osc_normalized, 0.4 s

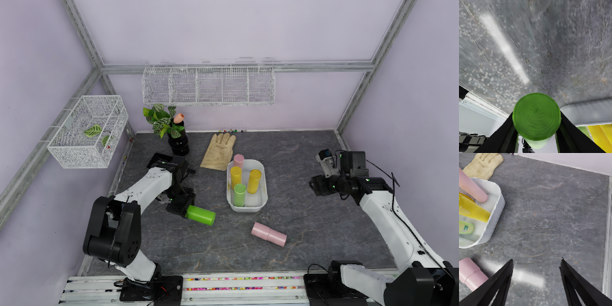R 307 -285 184, 59 15 -80, 26 -97 1, 62. L 243 204 81, -10 -22 -97, 94 -35 -2, 44. Camera -124 51 872, 64 -1 -77, -1 -100 0

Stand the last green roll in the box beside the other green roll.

[0.000, 0.000, 0.000, 0.000, 0.000, 0.000, -0.37, 0.038, -0.309, 0.195, 0.121, -0.231, -0.085, 1.00]
